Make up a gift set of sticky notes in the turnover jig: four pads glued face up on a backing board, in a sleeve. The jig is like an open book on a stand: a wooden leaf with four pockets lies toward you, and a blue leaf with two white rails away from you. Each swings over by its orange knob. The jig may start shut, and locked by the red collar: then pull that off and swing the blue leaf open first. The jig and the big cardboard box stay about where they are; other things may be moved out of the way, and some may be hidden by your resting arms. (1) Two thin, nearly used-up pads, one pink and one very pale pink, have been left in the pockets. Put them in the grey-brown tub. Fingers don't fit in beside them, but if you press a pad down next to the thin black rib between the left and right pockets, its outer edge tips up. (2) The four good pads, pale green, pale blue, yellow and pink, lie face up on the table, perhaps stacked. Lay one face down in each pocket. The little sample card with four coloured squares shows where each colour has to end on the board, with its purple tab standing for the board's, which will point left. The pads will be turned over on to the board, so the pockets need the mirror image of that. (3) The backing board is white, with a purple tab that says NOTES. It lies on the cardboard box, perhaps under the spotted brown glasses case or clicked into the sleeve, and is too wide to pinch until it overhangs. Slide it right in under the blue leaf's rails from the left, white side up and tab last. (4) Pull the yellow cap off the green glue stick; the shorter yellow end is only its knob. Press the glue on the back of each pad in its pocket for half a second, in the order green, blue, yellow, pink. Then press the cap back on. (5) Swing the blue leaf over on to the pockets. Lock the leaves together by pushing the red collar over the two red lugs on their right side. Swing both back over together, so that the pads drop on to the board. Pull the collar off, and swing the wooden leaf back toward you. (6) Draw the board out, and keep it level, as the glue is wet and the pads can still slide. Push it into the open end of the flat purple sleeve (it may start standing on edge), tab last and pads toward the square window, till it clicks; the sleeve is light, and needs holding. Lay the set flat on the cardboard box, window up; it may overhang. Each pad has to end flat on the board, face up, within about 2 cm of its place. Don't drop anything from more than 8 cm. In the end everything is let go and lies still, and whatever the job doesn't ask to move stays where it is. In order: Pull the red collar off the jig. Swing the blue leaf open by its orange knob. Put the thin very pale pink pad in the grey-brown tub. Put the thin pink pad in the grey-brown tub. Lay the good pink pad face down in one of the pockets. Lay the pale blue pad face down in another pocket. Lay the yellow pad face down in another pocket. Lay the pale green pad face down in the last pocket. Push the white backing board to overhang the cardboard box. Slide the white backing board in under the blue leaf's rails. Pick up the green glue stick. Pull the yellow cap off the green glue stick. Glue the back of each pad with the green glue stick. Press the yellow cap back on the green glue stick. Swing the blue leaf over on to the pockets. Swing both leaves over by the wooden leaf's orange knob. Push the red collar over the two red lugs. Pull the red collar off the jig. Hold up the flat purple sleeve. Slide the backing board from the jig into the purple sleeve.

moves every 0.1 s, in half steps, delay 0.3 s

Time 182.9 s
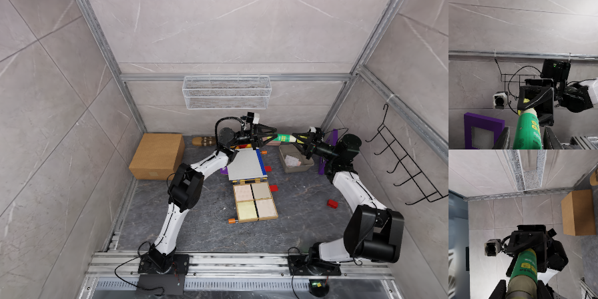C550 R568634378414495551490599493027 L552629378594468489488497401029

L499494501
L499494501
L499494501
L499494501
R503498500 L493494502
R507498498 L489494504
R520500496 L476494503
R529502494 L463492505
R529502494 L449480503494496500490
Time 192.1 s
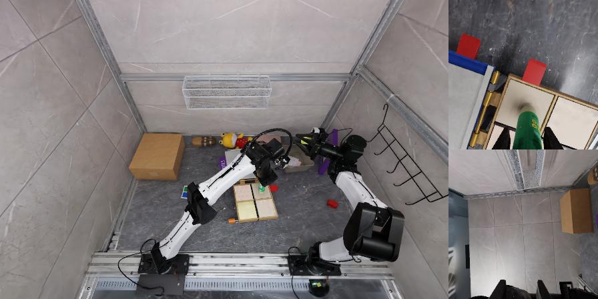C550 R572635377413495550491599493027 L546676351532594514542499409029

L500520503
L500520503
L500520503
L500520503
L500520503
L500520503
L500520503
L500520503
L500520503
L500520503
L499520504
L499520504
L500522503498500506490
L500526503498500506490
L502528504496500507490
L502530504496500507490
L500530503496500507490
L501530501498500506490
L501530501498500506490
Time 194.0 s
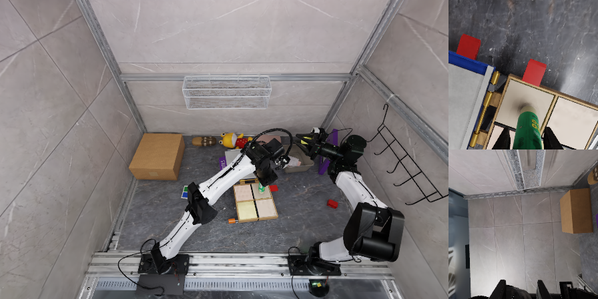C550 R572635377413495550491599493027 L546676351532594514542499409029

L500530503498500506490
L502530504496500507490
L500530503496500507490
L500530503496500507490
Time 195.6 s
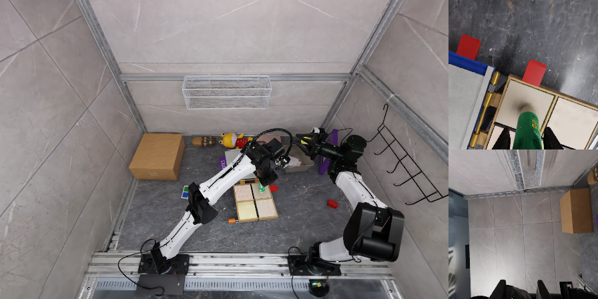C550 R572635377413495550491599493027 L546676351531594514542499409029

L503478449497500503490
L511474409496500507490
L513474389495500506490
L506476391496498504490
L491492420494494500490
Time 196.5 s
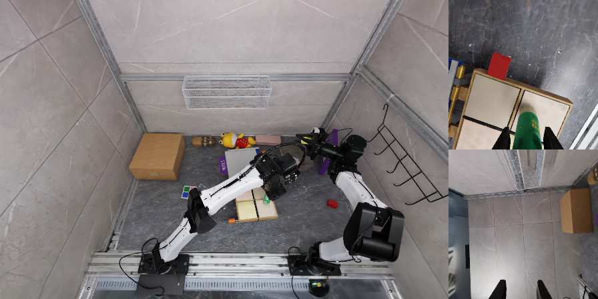C550 R572635377413495550491599493027 L550676337529594516541503409029

L491530465486500507490
L491534465485502508490
L491538465485502508490
L491538465485502511490
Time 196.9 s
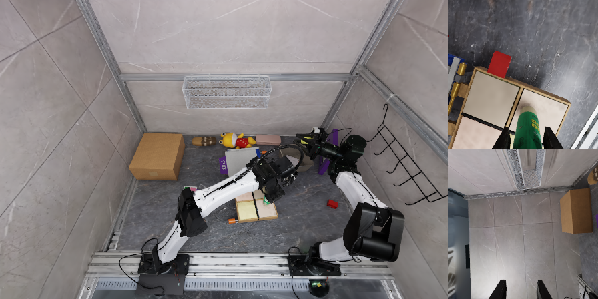C550 R572635377413495550491599493027 L549676336532593519543503410029

L491538465485502511490
L492538466484502512490
L492538466484502512490
L494538465484502512490
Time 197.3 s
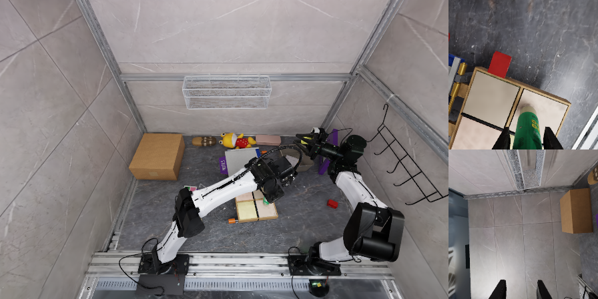C550 R572635377413495550491599493027 L549675336533592519543503410029

L494538465484502512490
L492538466484502512490
L492538466484502512490
L492528466484502512490
L492518466484502512490
L492498466484502512490
L492476466485502511490
L472474465485502508490
L450470463488502505490
L417468467492500503490
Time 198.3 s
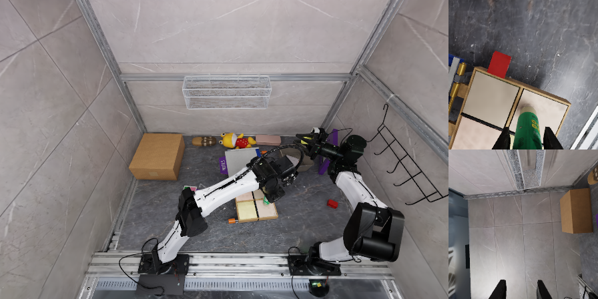C550 R572635377413495550491599493027 L549676336532593519543503410029

L396466464492500503490
L380468466493502502490
L377468476
L390488483
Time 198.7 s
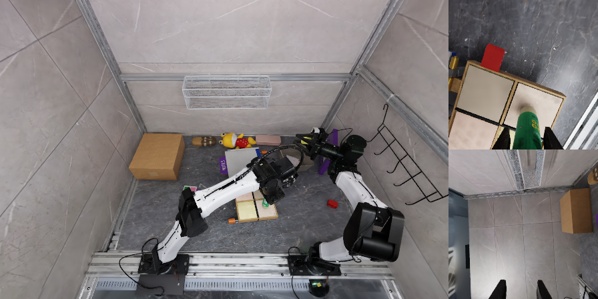C550 R572635377413495550491599493027 L546676332529595515542501409029

L395508482498500509490
L444508491
L471506493
L476514494
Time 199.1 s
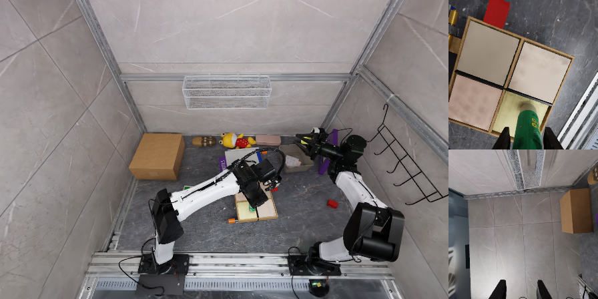C550 R572635377413495550491599493027 L531677329529595511543498410029

L474520496499502507490
L474524496498502509490
L477528496496500510490
L477528496496500510490
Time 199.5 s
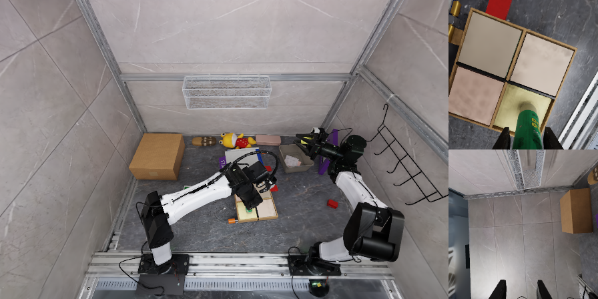C550 R572635377413495550491599493027 L528677329533594513542498409029

L477528496497500513490
L479528497497500513490
L479528497497500513490
L479528497497500513490
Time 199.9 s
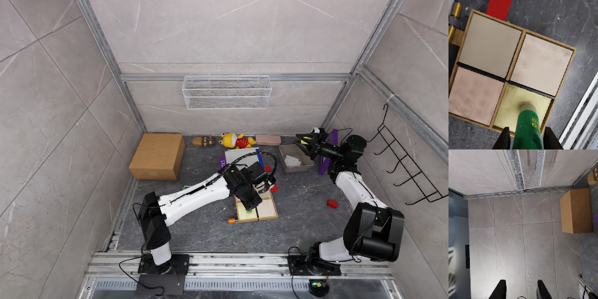C550 R572635377413495550491599493027 L528677328534593514542498409029

L479528497497500513490
L479528497497500513490
L479528497495500514490
L479516497495500514490
L479504497497500513490
L479478503497500513490
L479454506495500512490
L473452546496500510490
L468452584
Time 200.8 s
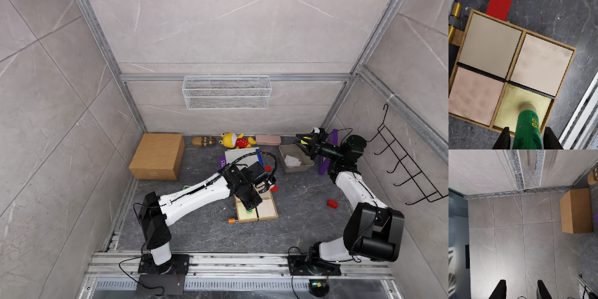C550 R572635377413495550491599493027 L528677328533593513542498409029

L465466606
L467482604
L477502557500508500490
L487510521500510497490
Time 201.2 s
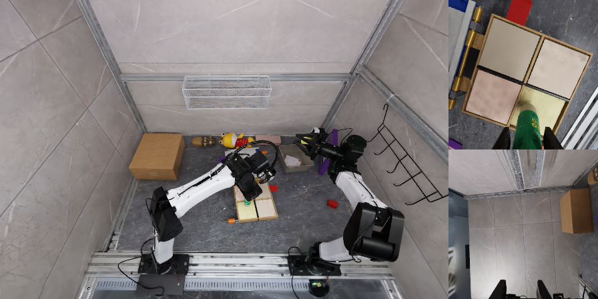C550 R572635377413495550491599493027 L527674339528595513544499410029

L491508498503510497490
L491514498503508500490
L494520498
L496526499
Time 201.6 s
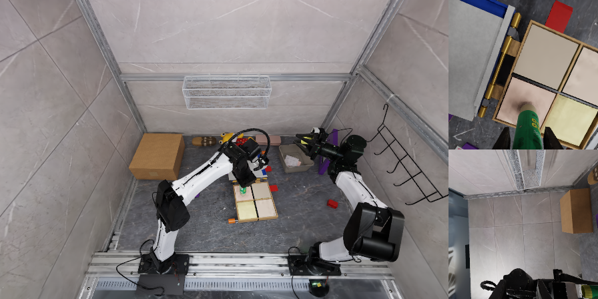C550 R572635377413495550491599493027 L524676350528595512545498411029

L496528499
L496528499
L497528500498502506490
L496528502498502506490
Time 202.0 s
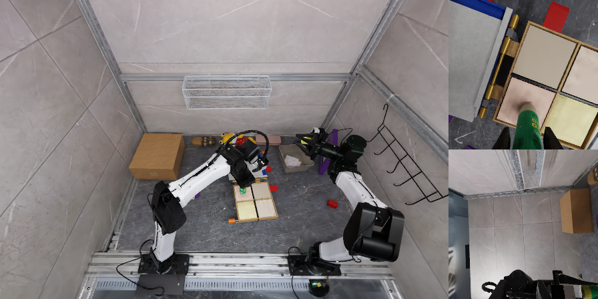C550 R572635377413495550491599493027 L524676349531594513543499410029

L497530500498502506490
L497528500498502506490
L496530502498502506490
L496530502496502507490
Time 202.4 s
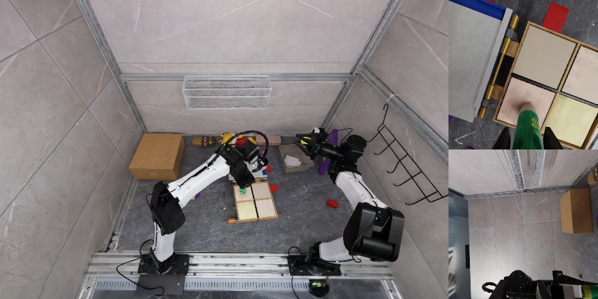C550 R572635377413495550491599493027 L524676349531594514543499410029

L497530500496502507490
L497528500496502507490
L496530502496502507490
L496530502496502507490
L497530500496502507490
L496530502496502507490
L497530500496502507490
L497530500496502507490
L496530502496502507490
L496530502496502507490
L496528502496502507490
L497528500496502507490
L496530502496502507490
L496530502496502507490
L496530502496502507490
L497530500496502507490
L497516500496502507490
L497504500496502507490
L499474501496502507490
L499444501498502506490
L507426501507482495490
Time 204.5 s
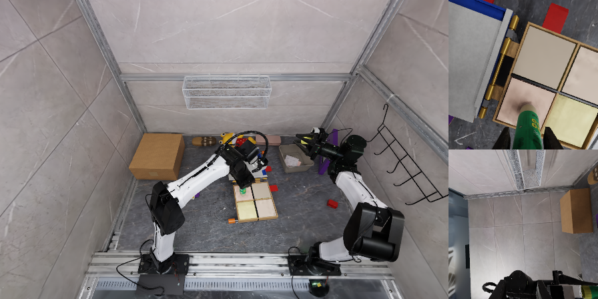C550 R572635377413495550491599493027 L524676349531594514543499410029

L508410494516460485490
L511408491524434470490
L524396491530420454490
L528382501534410437490
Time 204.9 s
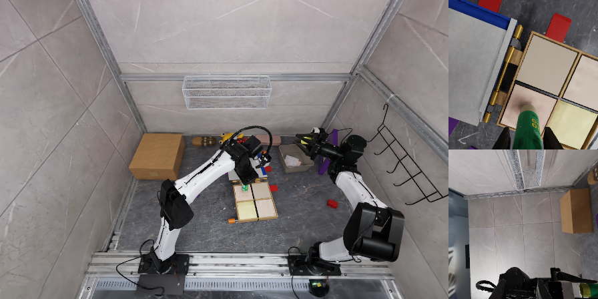C550 R572635377413495550491599493027 L526674352529595513544499410029

L535372518535404424490
L537374527532404413490
L536376532527406406490
L534378528522412399490
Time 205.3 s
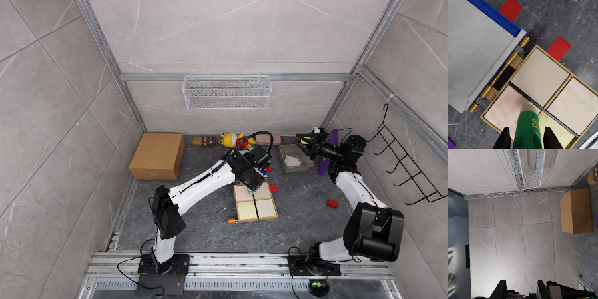C550 R572635377413495550491599493027 L531670347532589532572499430029

L533370526519416394490
L530362524514420387490
L527356524511424382490
L524356521508428379490
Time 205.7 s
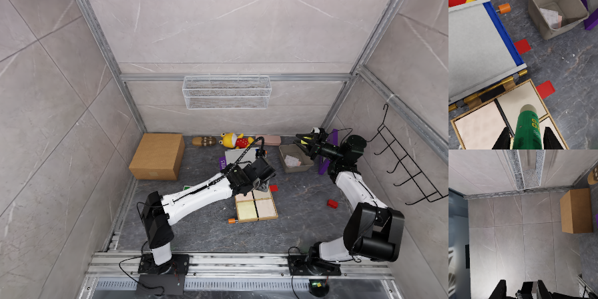C550 R572635377413495550491599493027 L538665348540573555590478464029

L518358519505432376490
L515358513502438374490
L512362513499442374490
L505372512499452387490
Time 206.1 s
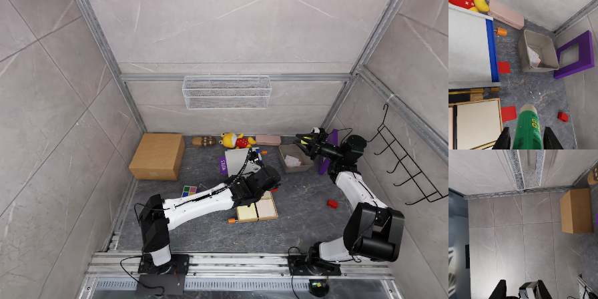C550 R572635377413495550491599493027 L544660349546555570583445490029

L501388511498460400490
L494416510499472429490
L491440508500480452490
L488450505502488470490
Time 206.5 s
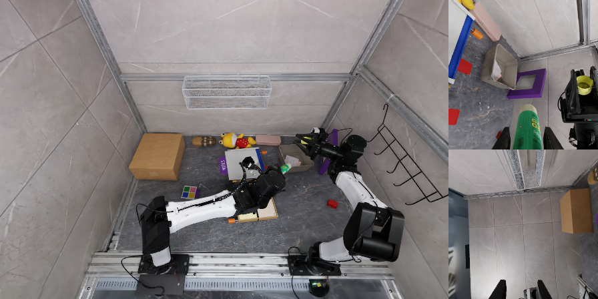C550 R572635377413495550491599493027 L550648350548530583541409509029

L487452502503492479490
L487454502503494484490
L487456499505494486490
L489458501505496488490
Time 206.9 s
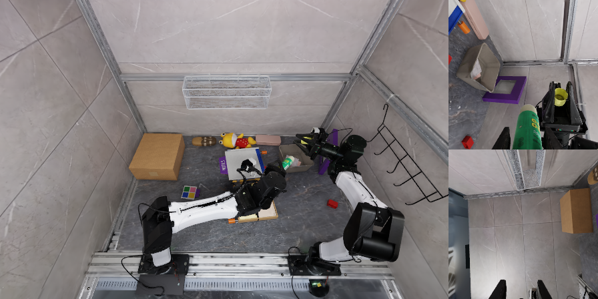C550 R572635377413495550491599493027 L551645351546522586522403514029

L490460499504498490490
L491466498504500493490
L493468496502500494490
L493470496502500494490
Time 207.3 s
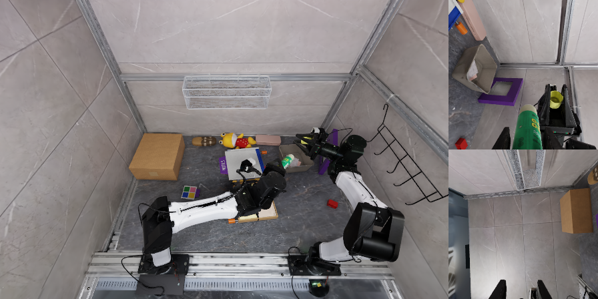C550 R572635377413495550491599493027 L550643352545520587518403514029

L494474498
L497486497
hold
L503506500
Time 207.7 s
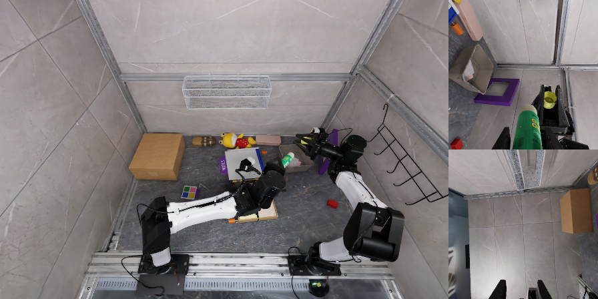C550 R572635377413495550491599493027 L550641351545519588516402513029

L503508500
L503508500
L503508500
L503508500
L503506500
L501506501
L501506501
L501506501
R507518498505508497490 L501506501
R513536498511516494490 L501506501
R525582493521536479490 L501506501
R539612492533554463490 L501506501
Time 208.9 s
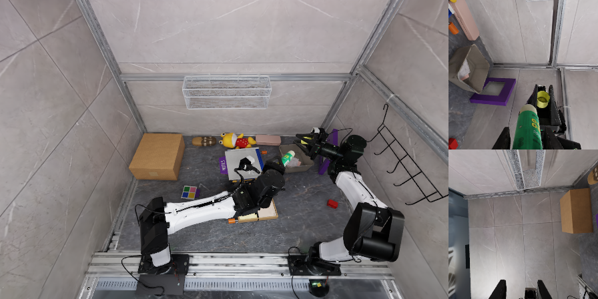C550 R572635377413495550491599494027 L549638351545517588514402512029

R552634493539566441490 L501506501
R559644499538570424490 L503506500
R565650505530564409490 L503504500
R565654505519560400490 L503504500
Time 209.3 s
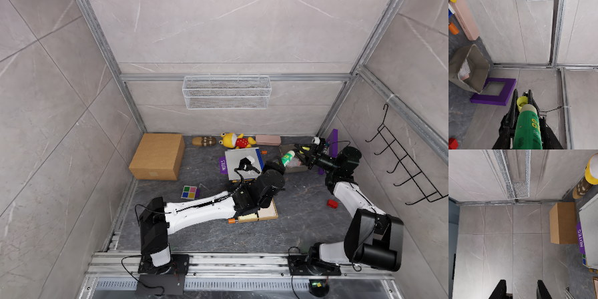C550 R574649374421499561500600501027 L549639351545517588514402512029

R564652503508548392490 L503504500
R559650496499540387490 L501504501
R558646492491528383490 L501504501
R559644488484522382490 L501504501
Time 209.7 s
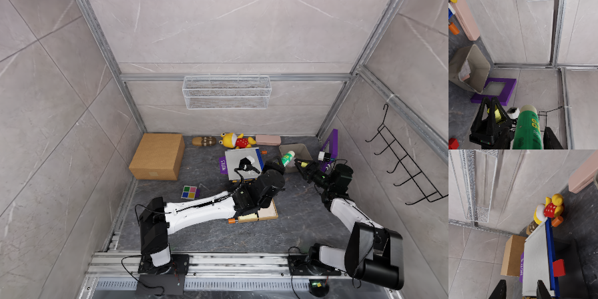C550 R580668372443513581534594508027 L549639351545518588514402512029

R560642486477514384490 L503504500
R560644484469508384490 L503504500
R554636481467502399490
R548624481469500411490
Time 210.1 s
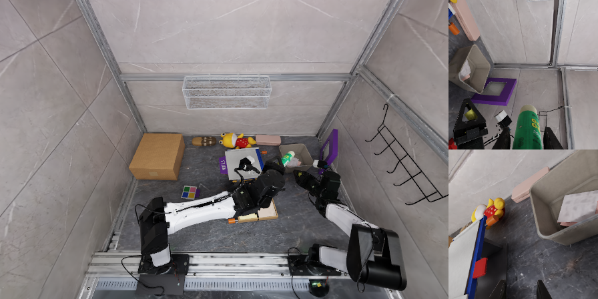C550 R587691371474541587581558497027 L549639351545518588515402512029

R539600486481500437490
R528578493490500459490
R521544500500500476490
R512522508505500486490
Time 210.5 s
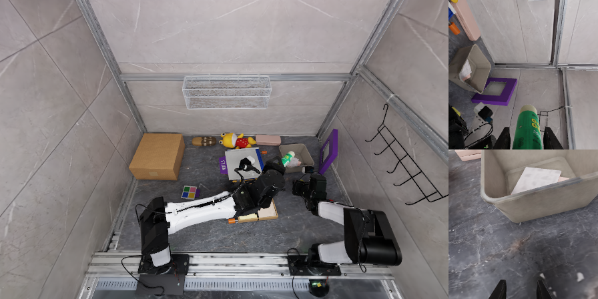C550 R592712369497562578599515492027 L549639351545518588515402512029

R506506508508500491490
R503506505505500494490
R501508499
R500508497
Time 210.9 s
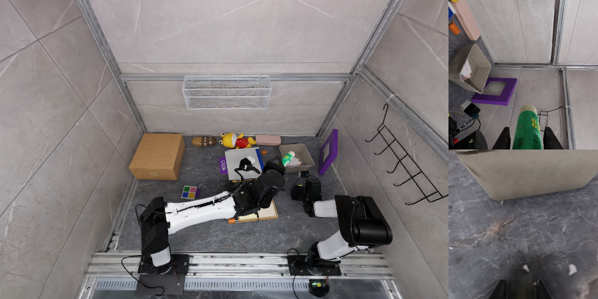C550 R595721368504565576600503492027 L549639351545518587515402512029

R500510494500500497520
R500510494499500499520
R500512494497500497517
R498510496
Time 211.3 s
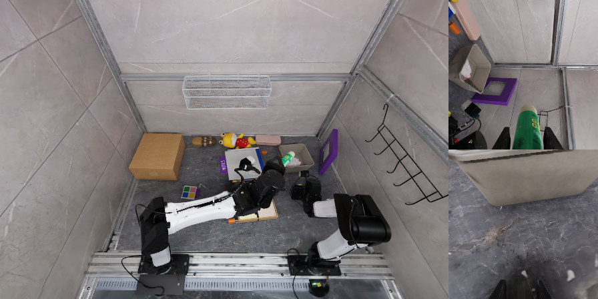C550 R595720369505563577600502492027 L549639351545518587515402512029

R500506497
hold
R501498490494500500500
R499496483489500501500
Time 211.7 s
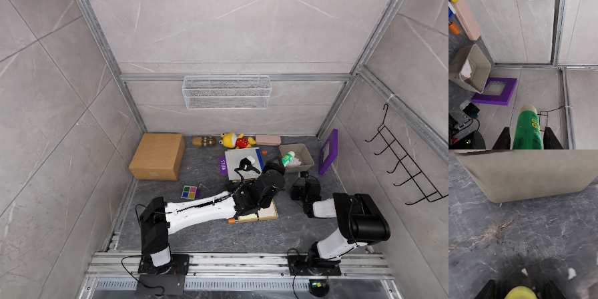C550 R595721368505564577600501492045 L549639351545518587515402512029

R499494477485500502500
R500488479483500501500
R499492486487500502500
R500494494492500501500
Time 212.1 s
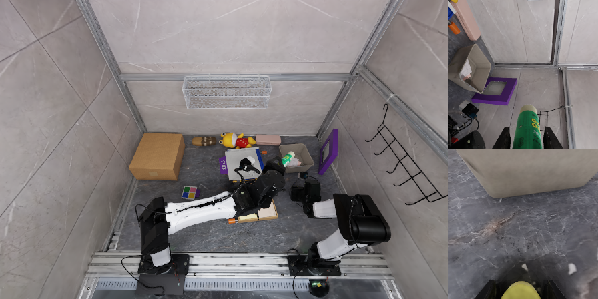C550 R595722367505566575600501492045 L549639351545518587515402512029

R500496497
R501492501
R500490506
R500488506
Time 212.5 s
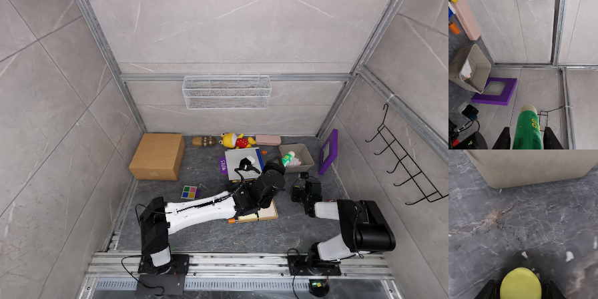C550 R595721364505570572600500492045 L549639351545518587515402512029

R500486506
R500488506
R500494503
hold
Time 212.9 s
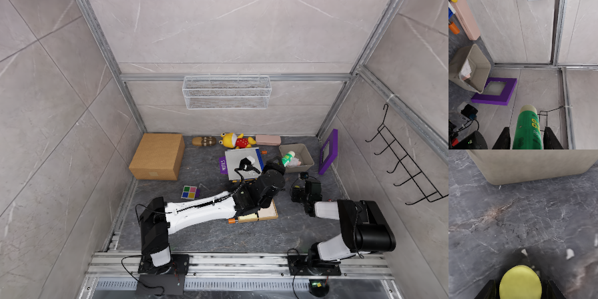C550 R595721364505571571600500493045 L549639351545518587515402512029

hold
hold
hold
R500502506
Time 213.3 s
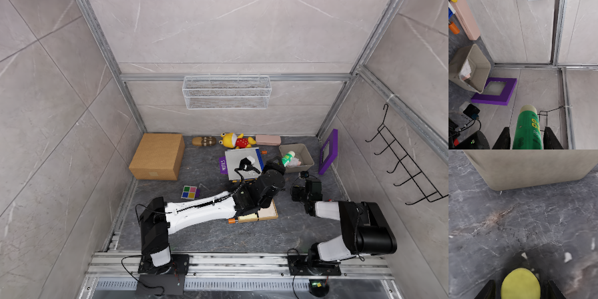C550 R595720364505570571600500492045 L549639351545518587515402512029

R501500508
R501500511
R502504510
R502510504
R500510500
R500508500497500500460
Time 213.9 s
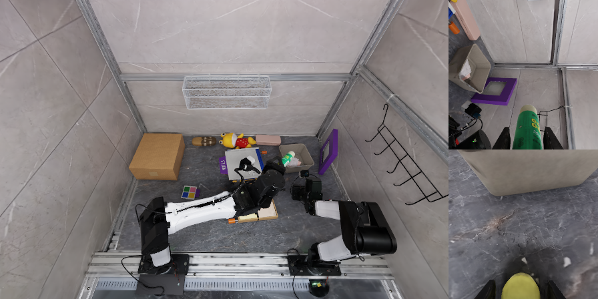C550 R595719366505569572600500492045 L549639351545518587515402512029

R500508500497500500460
R500508500497500500471
R500508500499500501471
R500506497499500501471
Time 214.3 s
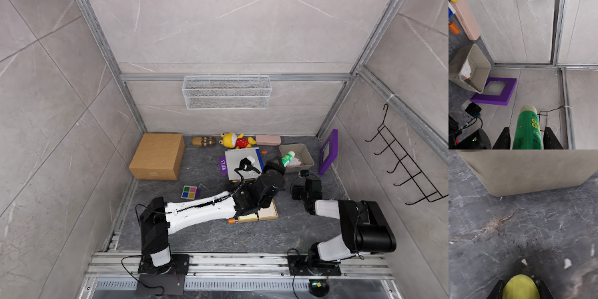C550 R595719366505570572600500492029 L549639351545518587515402512029

R500506497
R498496496
R498484496
R498456496499502504490 L499502501501504499490
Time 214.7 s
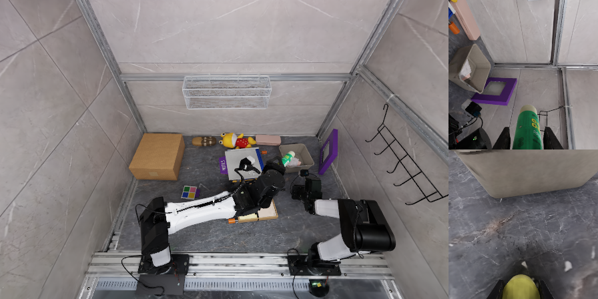C550 R595719367505569572600500492029 L549639351545518587515402512029

R498428496502502510490 L498506506501508499490
R492402501516506533490 L494516513504520496490
R484398500523510558490 L490516520505530491490
R478406494523508582490 L482508529508538485490
